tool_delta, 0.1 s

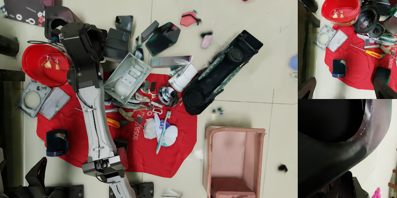R -150 605 209, -6 67 74, 20 -72 66, 20. L -270 396 -181, 0 89 46, 100 1 -1, 92. Camera 693, 9 99 -7, 100 -9 0

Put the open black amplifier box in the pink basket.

R503504497499501501491 L500500500
